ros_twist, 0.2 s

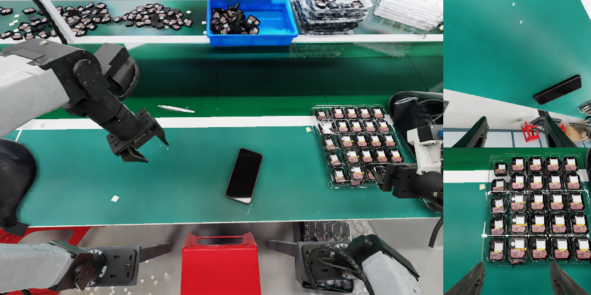R 203 -405 130, 63 0 -78, -1 -100 -1, 69. L 255 154 138, -13 -32 -94, 62 -77 17, 61. Camera 68 0 562, 41 -2 -91, -2 -100 1

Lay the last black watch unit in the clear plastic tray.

finished: true
